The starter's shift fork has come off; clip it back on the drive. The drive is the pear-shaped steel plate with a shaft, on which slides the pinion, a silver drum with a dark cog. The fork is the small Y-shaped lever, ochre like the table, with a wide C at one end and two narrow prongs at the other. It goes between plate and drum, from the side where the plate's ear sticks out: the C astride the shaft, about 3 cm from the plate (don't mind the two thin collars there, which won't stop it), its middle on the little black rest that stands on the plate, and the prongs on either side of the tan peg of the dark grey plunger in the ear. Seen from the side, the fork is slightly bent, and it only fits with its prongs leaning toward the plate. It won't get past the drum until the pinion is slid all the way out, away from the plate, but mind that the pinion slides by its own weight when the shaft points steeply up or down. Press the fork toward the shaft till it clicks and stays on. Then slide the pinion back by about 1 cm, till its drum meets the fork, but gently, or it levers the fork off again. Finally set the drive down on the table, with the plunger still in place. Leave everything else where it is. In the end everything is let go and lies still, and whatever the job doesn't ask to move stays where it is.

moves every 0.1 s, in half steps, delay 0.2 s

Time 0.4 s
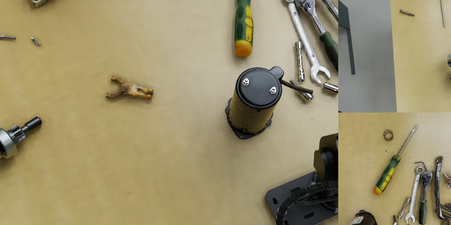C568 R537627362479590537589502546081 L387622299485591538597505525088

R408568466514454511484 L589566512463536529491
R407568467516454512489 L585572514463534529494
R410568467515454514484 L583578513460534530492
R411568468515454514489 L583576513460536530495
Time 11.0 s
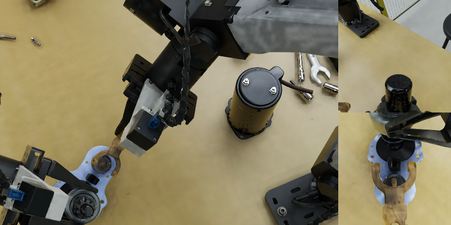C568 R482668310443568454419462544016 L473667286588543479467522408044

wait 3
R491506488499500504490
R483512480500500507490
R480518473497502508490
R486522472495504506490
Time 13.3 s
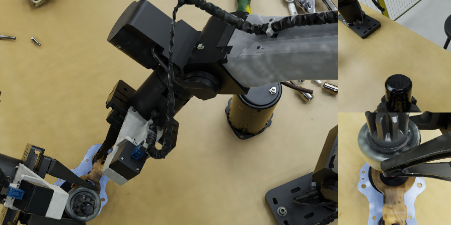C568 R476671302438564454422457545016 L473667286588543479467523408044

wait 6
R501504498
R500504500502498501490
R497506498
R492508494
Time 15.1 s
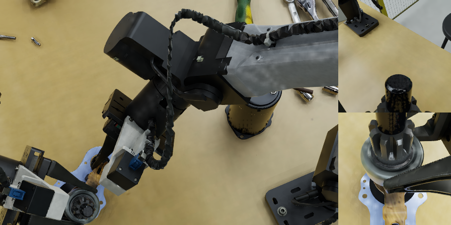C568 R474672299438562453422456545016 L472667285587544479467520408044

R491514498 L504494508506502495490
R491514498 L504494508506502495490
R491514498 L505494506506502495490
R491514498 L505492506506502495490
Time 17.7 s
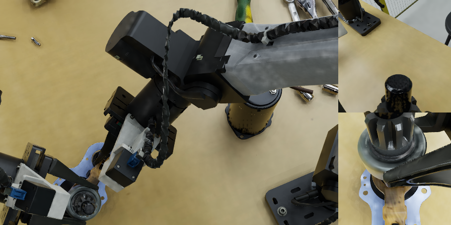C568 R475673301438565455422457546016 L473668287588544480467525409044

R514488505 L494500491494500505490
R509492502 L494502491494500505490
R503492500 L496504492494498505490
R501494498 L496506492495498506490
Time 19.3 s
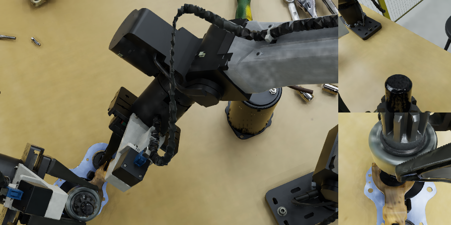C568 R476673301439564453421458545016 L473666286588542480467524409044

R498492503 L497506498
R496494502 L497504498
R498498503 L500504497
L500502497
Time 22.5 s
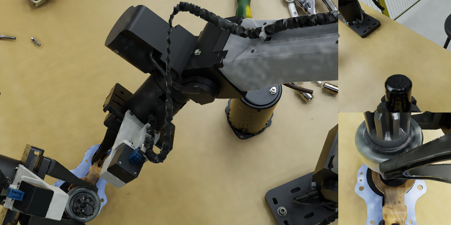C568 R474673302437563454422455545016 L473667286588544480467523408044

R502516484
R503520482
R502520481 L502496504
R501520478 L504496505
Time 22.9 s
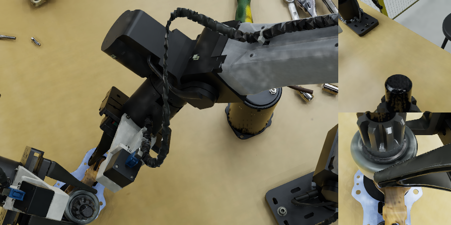C568 R473672300437562454423455545016 L472667285587544479467520408044

R502518481 L502494507505502496490
R505516484 L506492509506502495490
R504514485 L506490509508502493490
R505512486 L506488509508502493490
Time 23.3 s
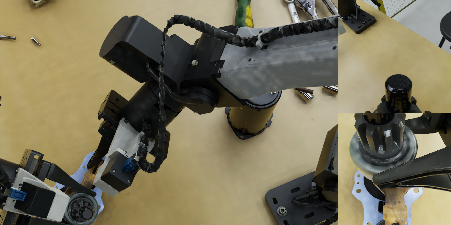C568 R472673300437563454423456545016 L472668285586545478467518407044

R505512486 L506488509509502494490
R504512485 L506488509508502493490
R505512486 L506488509508502493490
R505510486 L506488509508502493490
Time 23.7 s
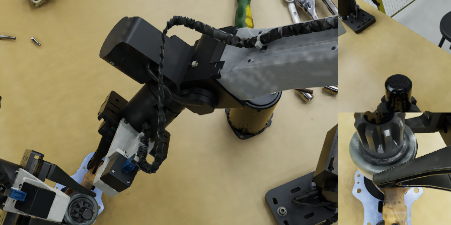C568 R472673300437563455423456546016 L472669285586545478467518407044

R504510485 L504488511508500493490
R504510485 L506488509506500495490
R504510485 L506488509506500495490
R504510485 L506488509506500495490
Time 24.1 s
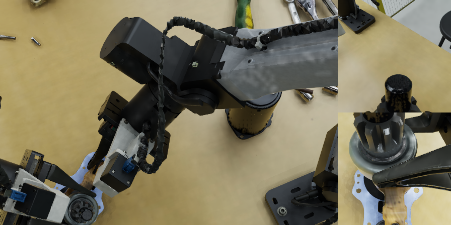C568 R472674300437563455423456546016 L472669285586546478467518408044

R504510485 L504488511506500495490
R510502493 L504488511506500495490
R514492501 L506488509506500495490
R518490506 L506488509506500495490
R520486507 L506488509506500495490
R517480508 L503490502
R512480504 L501492496
R513484500 L499496492493500500490
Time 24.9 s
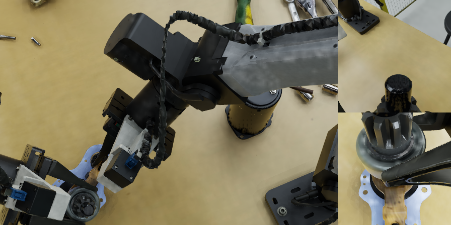C568 R474674301438564455422458547016 L472668287587545480467524409044

R513488500 L497498488492500501490
R511490498 L496502489493500502490
R509492494 L495504486492500504490
R508494493 L494504488492500504490
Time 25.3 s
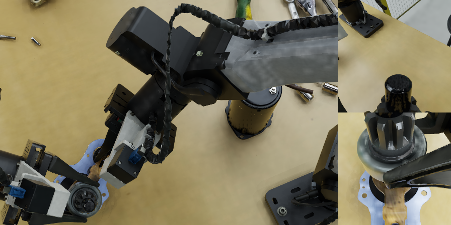C568 R475673302438563454422457546016 L473667288588543481467526409044

R506496492 L496504489492500504490
R506496492 L496504489492500504490
R508496493 L496506492495500504490
R506496495 L498506493
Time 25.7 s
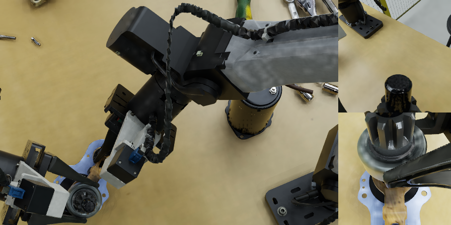C568 R475673301438563454422457546016 L473667287588543480467526409044

R507496498 L498506496
R507496498 L498506496
R507496498 L498506496
R507496498 L498506496
R506498499 L497506498
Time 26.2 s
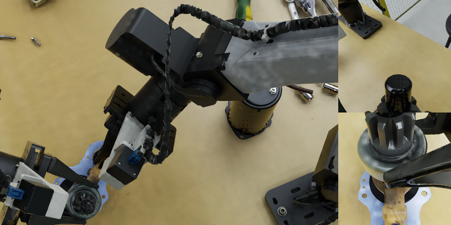C568 R475672301438563454422457546016 L473666287588543480467525409044

R504498498 L497508498
L498508499
L499506502
L499506504
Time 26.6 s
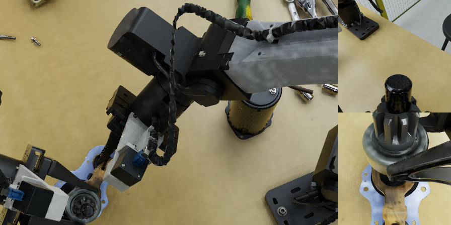C568 R476672300438564453422457544016 L473666285588543478466522409044

R498502503 L499506504
L499506504
L499506504
L499506502
L499506502
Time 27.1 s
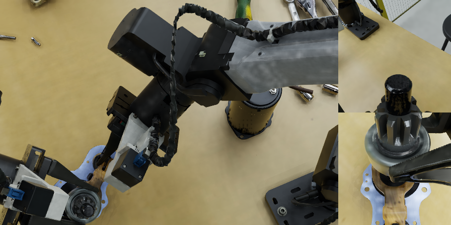C568 R476672300439564453421457544016 L473666286588543478466523409044

L498506499
L498506499
L498506499
L498506499
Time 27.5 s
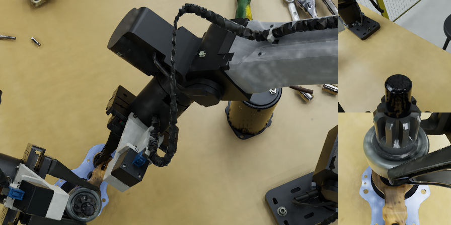C568 R475672301438563453422456544016 L473666286588543479466523409044

L498504499
L498504499
L498504499
hold
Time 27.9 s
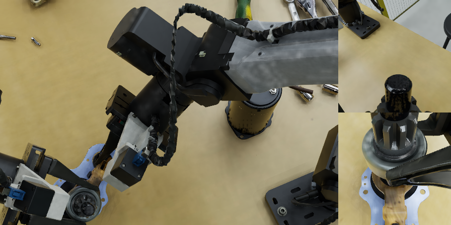C568 R475672301438563454422456544016 L473667286587544479466523409044

R500506500
R500508500
R499508502
R499508502
R498508503
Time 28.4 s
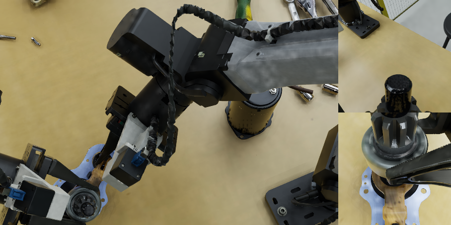C568 R475672301438563454422457545016 L473667286587544479466523409044

R498508503
R499506502
hold
hold
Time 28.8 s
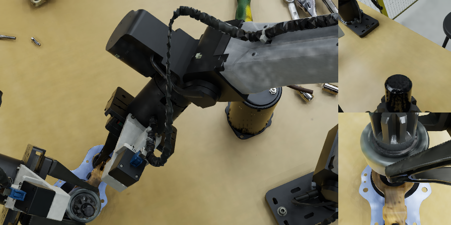C568 R475674301438564453422457545016 L473667286587544479466523409044

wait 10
R500500497
R498502493
R496502492
R494504491
R494504491
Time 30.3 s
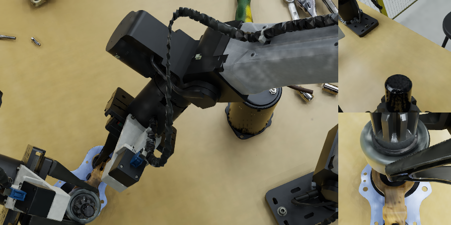C568 R475674301438563454422456545016 L473667286587544479466522409044

R494504488 L502496501
R494504491 L502496504
R496504492 L502496504
R496502495 L504496505
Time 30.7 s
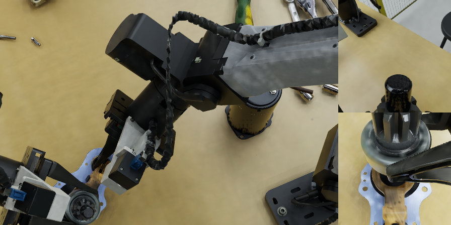C568 R475674300438563453422456544016 L472667285587545478466520408044

R496502495 L504496505
R496502495 L502496507
R496502495 L502496507
R496502495 L502496507
R496500495 L504496505
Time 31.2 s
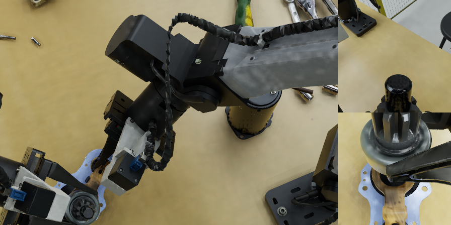C568 R474674300438563454422456545016 L472668285587545478466520408044

R496500495 L502494507505500496490
R498498496 L504494508505500496490
R498496496 L504494508505500496490
R498496496 L504492508505500496490
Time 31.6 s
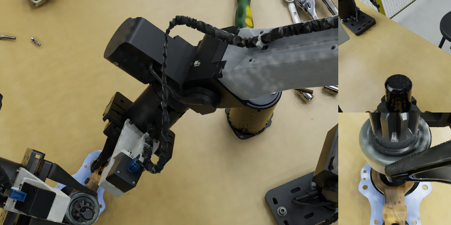C568 R474675300438564454422457545016 L472668285586545478466519408044

R498496496 L504494508505500496490
R498496496 L504494508506500495490
R498496496 L504494508506500495490
R498496496 L502494507506500495490
R498496496 L504492505505500496490
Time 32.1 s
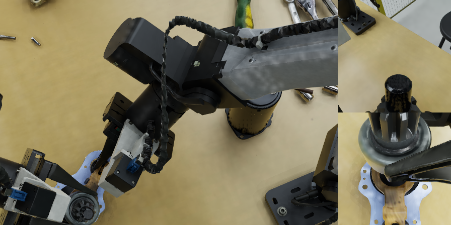C568 R474675300438564455422457545016 L472668285586545478466519408044

R498496496 L504492505505502496490
R503490500 L504492505505502496490
R506482505 L502492507505500496490
R508480506 L504492505505500496490
R509476504 L504492505505502496490
R504478501 L502492504
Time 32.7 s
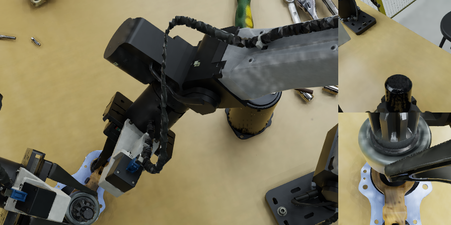C568 R474675300438565455422457546016 L472668285587545478466520408044

R501480496 L502494501
R496482495 L502494501
R495484494 L503494500
R495482494 L502494501
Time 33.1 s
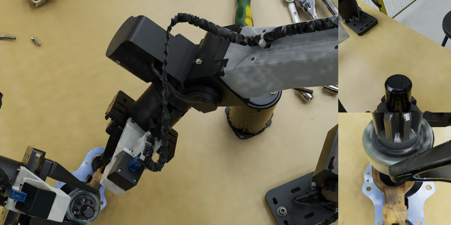C568 R475675300439565455422458546016 L472668286587545479466522408044

R495482494 L502494501
R495482496 L502494501
R495484496 L502494501
R495484496 L503494502
R495484496 L503494502
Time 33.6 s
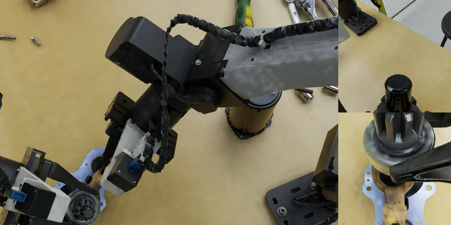C568 R475675300439565455421458546016 L472668285587545478466521408044

R495484496 L503496502
R495484496 L502496504
R495486496 L500496503
R495486496 L500496503
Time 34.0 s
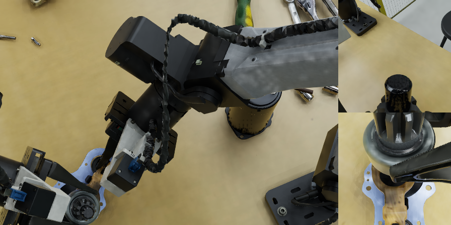C568 R475675300439565455422458546016 L472668285587545478466521408044

R495486496 L502496501
R495486496 L503496502
R495486496 L502498501
R495486496 L502496501
R495486496 L500496503
R497486498 L502496501
R500480500 L502498501
R504476505 L502498501
R505476506
R506478509
R504482505
R502486501 L499500494
R498488499 L500500493
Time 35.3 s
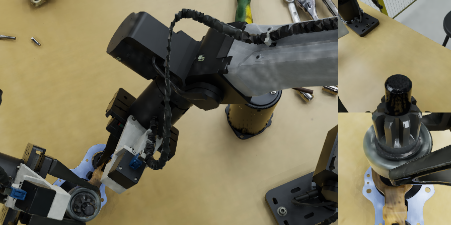C568 R476673301439565455422458546016 L473667286587545479466523409044

R498490499 L500502493
R498490496 L499502494
R496492495 L499502494
R495492496 L499500494
R495492496 L499500494
R496492495 L499500494
R496492495 L499500494
R498494496 L499500494
R502496497 L499502494
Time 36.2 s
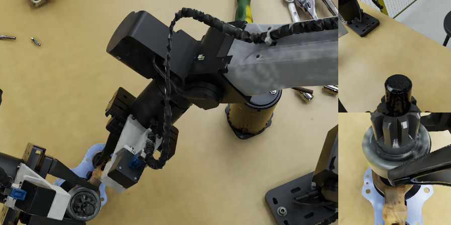C568 R475673301438565455422457546016 L473667286587545479466524409044

R502496497 L499504494
R502496497 L499504494
R502496497 L498504496
R502496497 L498504496
R501496498 L498504496
L498504496
L498506499
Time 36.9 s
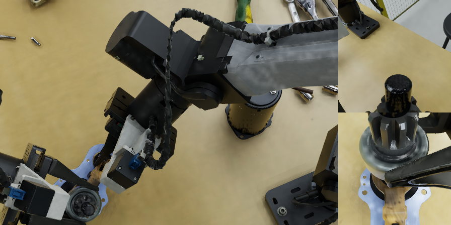C568 R475673300438564455422457545016 L473667286587544478466523409044

L497506498
L497506498
R497502498 L497506498
R496504495 L497506498
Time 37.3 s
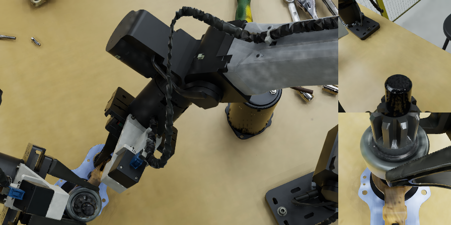C568 R475672300438564454422457545016 L473666286588543478466523409044

R494508491 L498506499
R492510487 L498506499
R490512483 L498506499
R489512482 L499504502
R491510486 L499504504
R493508490 L500502507
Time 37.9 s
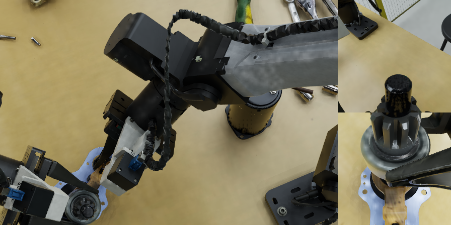C568 R475673299439564453421457544016 L473667285587543477466521408044

R493508492 L501502508
R493508492 L501502508
R493506492 L503500510
R494504495 L503498510506498499490
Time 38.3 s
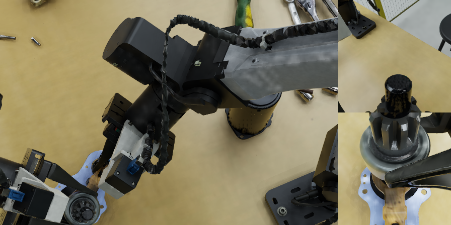C568 R474674299439564453421458545016 L473667284587543477466520408044

R494504495 L502498511506500499490
R494504495 L502498511508500499490
R495504494 L503498510508500499490
R496502495 L503498510507500498490
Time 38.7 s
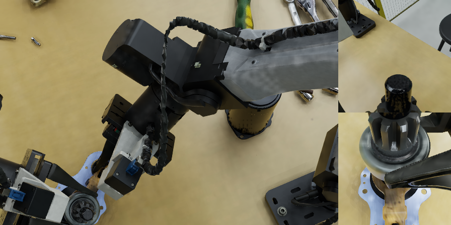C568 R474674298439564454422458546016 L472667284587544477466519408044

R496502495 L503496510507500498490
R496502495 L503496510507500498490
R495502496 L504496511507500498490
R496502495 L503496510507500498490
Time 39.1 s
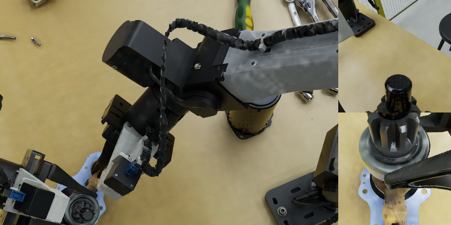C568 R474674298439564454422458546016 L472668284587544477466518408044

R496502495 L503496510507500498490
R496502495 L503496510507500498490
R495500496 L504496511507500498490
R496500495 L504496511507500498490
R496500495 L503496510507500498490
R495502494 L503494512510500497490
R495504494 L504494515511500496490
R493504492 L505492516514500495490
R493506492 L506492519514500495490
R493504492 L507490518514500495490
R496502492 L505490514511500496490
R496502492 L506490515511500496490
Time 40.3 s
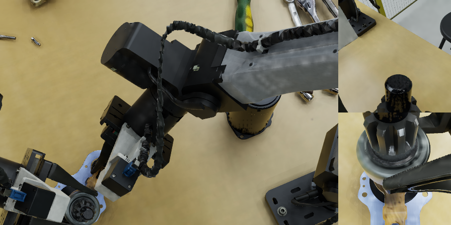C568 R474675298438564454422458547016 L472668285587544478466519408044

R496502492 L506490515511500496490
R496502492 L505490514511500496490
R496502492 L505490516511500496490
R496502492 L505490516511500496490
R498502493 L505490516511500496490
R498502493 L505490516511500496490
R498502493 L506490515511500496490
R498502493 L505490514511500496490
R498502493 L505490516511500496490
R498502493 L506490515511500496490
R500496503 L504492511508500496490
R503490512 L502494507505500496490
R504490511500498503519 L502494507505500496490
R503492510502498501519 L502494507
R501492506500498500517 L502494501
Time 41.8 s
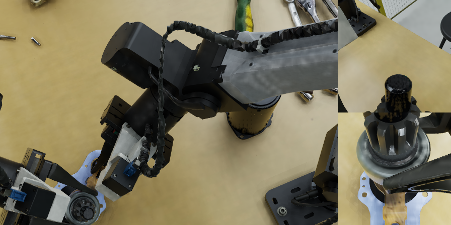C568 R474675299438564454422458546016 L472668285587545478466520408044

R502498514 L499496492493500500490
R501500518505506496500 L496498485488500503490
R502504521506508495500 L496498482486500502490
R510498530506508495500 L496498482485500504490
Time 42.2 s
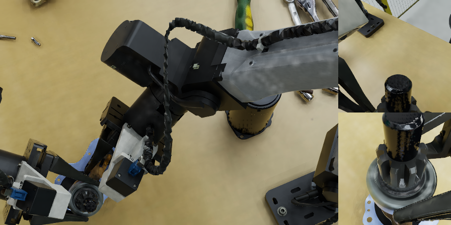C568 R474673297439561450421457544033 L473667288588544481467529410044

R518490539505508496500 L495498484486500502490
R532480547507508498500 L499498492485496496490
R542470547506504499500 L503498500483492490490
R544464541 L507500510479486482490
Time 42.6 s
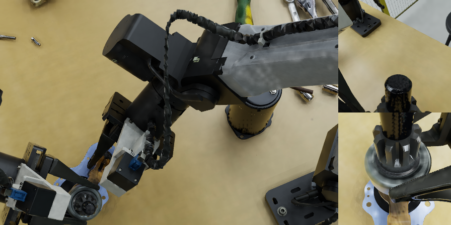C568 R475673300439563452421458545033 L473668287587544480466525409044

R543462535 L509506514472482477490
R539472525 L509514514466478472490
R534478518 L511516516465478471490
R528484509 L512512521467476467490
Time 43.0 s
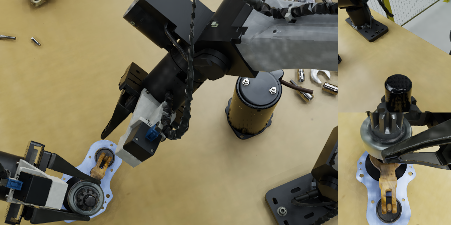C568 R480667308437563455423456546033 L474667288592536482474519405044

R522488507 L513504530473476467490
R516492502 L513494532481480468490
R510494500 L510496530486480475490
R507496500 L506502525493482482490
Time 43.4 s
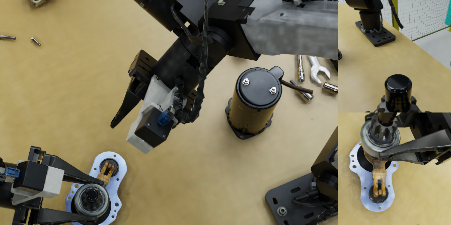C568 R483665310438564454422457545033 L475670289597520486486503401044

R504496501 L504508521498484489490
R504496501 L501510518501484496490
R503494502 L501514518503482500490
R503496502 L500516517502482504490
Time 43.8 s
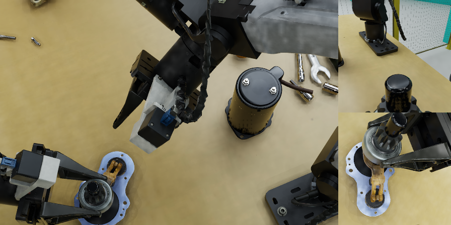C568 R484665310439564453421457544033 L476671290599509486486498401044

R502496501 L500518517504482505490
R500496500 L498518516502480507490
L498518516502480507490
L498518516504482505490
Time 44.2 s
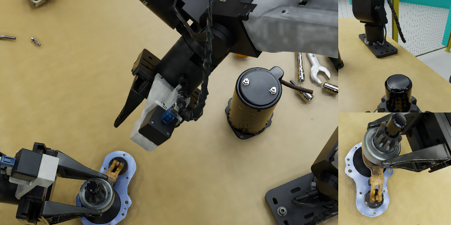C568 R484665310439564453421457545033 L477671290599507486486498401044

L498518516504482505490
L498518516504480508490
L500518517502480507490
L500518520500482507490
